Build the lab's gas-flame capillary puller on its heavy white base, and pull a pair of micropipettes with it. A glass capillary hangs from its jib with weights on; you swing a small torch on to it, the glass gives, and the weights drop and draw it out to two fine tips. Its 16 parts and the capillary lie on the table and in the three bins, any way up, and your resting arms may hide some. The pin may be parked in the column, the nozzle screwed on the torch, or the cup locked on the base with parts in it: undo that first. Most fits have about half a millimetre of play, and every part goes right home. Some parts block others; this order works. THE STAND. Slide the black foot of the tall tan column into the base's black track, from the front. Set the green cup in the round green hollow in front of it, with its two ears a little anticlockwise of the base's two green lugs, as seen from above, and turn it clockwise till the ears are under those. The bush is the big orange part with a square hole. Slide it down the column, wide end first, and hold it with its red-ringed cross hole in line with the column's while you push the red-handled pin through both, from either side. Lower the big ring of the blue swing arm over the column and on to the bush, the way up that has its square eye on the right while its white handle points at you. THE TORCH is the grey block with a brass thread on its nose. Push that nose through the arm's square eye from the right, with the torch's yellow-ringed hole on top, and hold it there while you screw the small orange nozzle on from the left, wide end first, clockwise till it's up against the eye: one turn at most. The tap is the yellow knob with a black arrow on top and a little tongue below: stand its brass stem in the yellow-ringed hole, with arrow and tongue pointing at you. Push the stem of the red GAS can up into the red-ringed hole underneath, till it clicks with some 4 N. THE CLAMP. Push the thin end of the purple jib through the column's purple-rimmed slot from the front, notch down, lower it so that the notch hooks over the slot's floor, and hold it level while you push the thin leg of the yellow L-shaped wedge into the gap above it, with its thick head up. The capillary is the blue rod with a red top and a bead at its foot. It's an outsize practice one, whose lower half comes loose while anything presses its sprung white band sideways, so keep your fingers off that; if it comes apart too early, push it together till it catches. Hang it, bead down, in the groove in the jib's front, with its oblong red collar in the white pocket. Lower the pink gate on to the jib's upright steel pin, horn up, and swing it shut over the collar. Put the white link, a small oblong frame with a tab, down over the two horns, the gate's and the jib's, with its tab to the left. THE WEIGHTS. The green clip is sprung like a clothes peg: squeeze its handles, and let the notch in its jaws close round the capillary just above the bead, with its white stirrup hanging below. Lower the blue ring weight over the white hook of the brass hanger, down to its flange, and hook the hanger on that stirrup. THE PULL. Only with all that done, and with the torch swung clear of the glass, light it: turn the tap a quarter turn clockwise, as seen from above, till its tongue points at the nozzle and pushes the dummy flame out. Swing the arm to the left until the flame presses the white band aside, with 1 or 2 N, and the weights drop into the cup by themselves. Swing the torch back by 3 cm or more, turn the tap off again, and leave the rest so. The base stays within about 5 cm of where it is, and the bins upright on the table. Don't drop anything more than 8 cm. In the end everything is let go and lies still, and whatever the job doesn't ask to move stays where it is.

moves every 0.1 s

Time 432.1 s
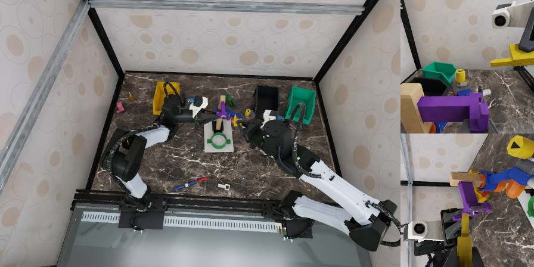C562 R529674348447538576536591479012 L514685362600502502502500400014

L499500503
L499500502
L499500501
L500500500499500500490
L501500499
hold
L500500500
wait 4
R501499500502499496490 L500501500
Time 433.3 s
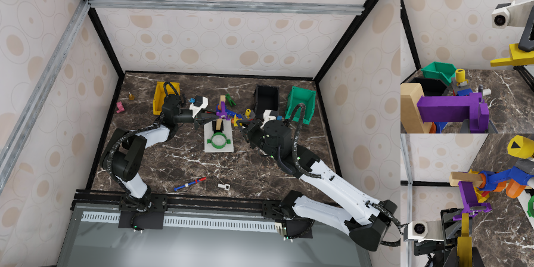C562 R529674348447538576536591479012 L514685362600502502502500400014

R502499500504498491490 L499502500498501501490
R503499500505498486490 L499504500
R504496500506498484490 L499505500
R500493502507496482490 L499506500497500501490
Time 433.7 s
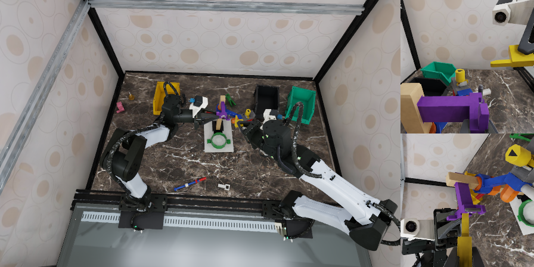C562 R530675348450542576547587484012 L514685362600502502502500400014

R498493504506494479490 L500507500497500501490
R495496508504493477490 L500509500497500501490
R494499509503492476490 L500509500497500501490
R493501509502492475490 L500510500496500502490
